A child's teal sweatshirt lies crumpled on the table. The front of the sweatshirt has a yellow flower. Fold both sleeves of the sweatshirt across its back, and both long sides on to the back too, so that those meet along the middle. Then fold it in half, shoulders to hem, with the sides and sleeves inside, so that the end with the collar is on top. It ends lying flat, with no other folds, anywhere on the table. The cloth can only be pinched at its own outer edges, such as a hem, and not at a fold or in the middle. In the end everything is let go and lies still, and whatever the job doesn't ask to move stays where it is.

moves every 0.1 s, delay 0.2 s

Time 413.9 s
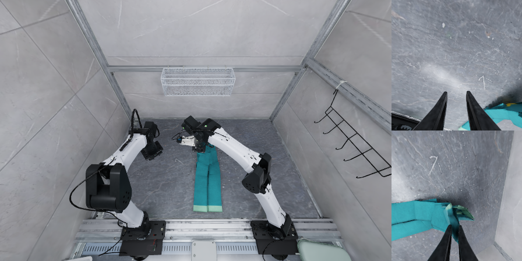C550 R505656352493593535511466593011 L447674345499599513578493562033

R497469469519496509490
R489465477524496514490
R482465480526496516490
R482468481525497516490
R481471479524497516490
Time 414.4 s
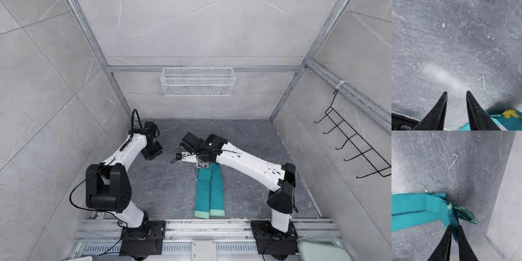C550 R508651330493589545497454589011 L447674345499599513578493562033

R482473478523498517490
R484475480521499516490
R483480480518500516490
R484487480516502516490
R485492481514503515490
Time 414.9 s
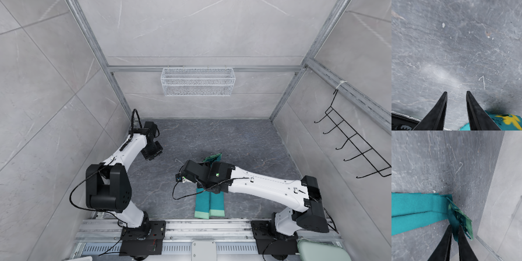C550 R507652316486580558489440579011 L447674345499599513578493562033

R486495479513503515490
R485495477513504516490
R486493478512504517490
R485497479509504517490
R486503481506504516490
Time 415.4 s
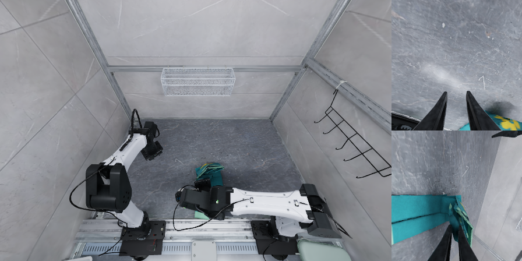C550 R506661301483572567486431571011 L447674345499599513578493562033

R486505484505505515490
R486512485502504514490
R485520486499504512490
R485525487497504511490
R484529485496503510490
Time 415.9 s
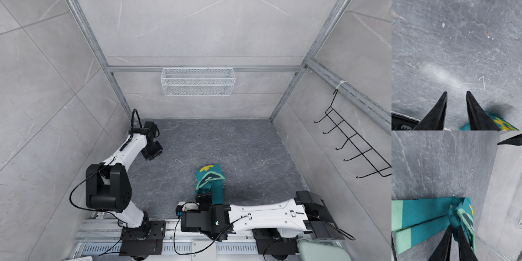C550 R507669293481570568489429570011 L447674345499599513578493562033

R483531482494503511490
R483530481493502511490
R482518486495502511490
R482506492496502511490
R481497496498502511523
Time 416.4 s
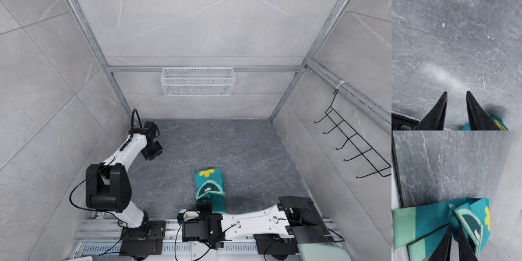C550 R508683287483574566489433573011 L447674345499599513578493562033

R483495497498501511523
R487481488498501510519
R490468479499501510500
R503459487496504510500
R514453502494508512500
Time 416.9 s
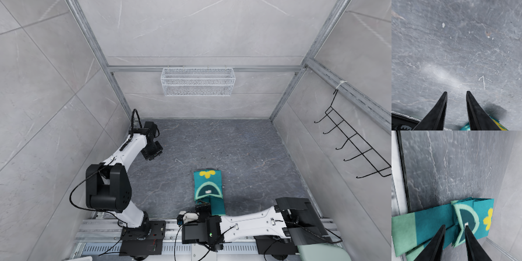C550 R507682284482574565490433574033 L447674345499599513578493562033

R527462517492513513500
R534475522491515513500
R537491521490515510500
R536497519490514509500
R533496519489514511500
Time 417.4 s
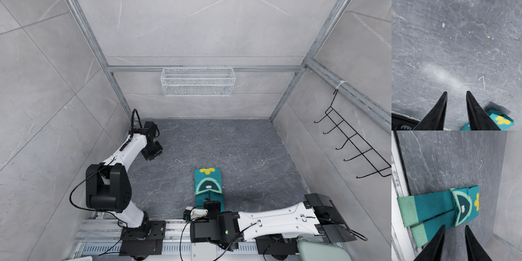C550 R516671287481577561505438579033 L447674345499599513578493562033

R531495518490513512500
R530494518490515513500
R530495518490516513500
R522496515492513512500
R524496515492515512500
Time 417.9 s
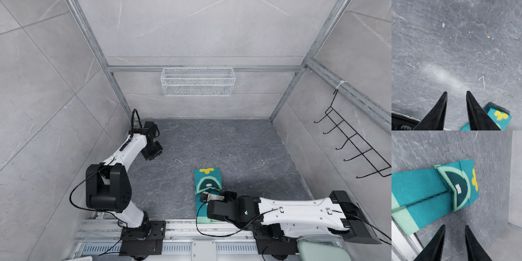C550 R535671296487583554527450582033 L447674345499599513578493562033

R525496516492516513500
R518496513494513511500
R520496513494514511500
R521496514493515512500
R517496513494513511500
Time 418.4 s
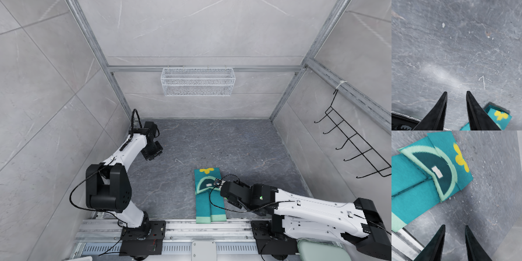C550 R547671302491587549546460579033 L447674345499599513578493562033

R520495515494514512500
R521496516494514512500
R516497513495511510500
R518496514496511509500
R518496515496512510500
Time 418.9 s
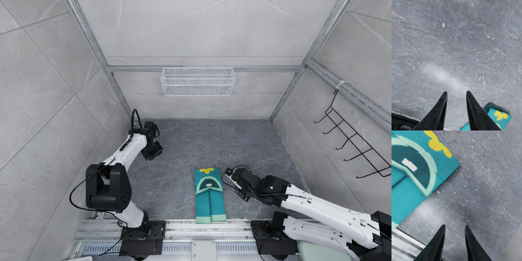C550 R561672308495591542570473567033 L447674345499599513578493562033

R527495521496518510500
R529494522497519510500
R527493522497518510500
R526492524497518511500
R526490527498518511500
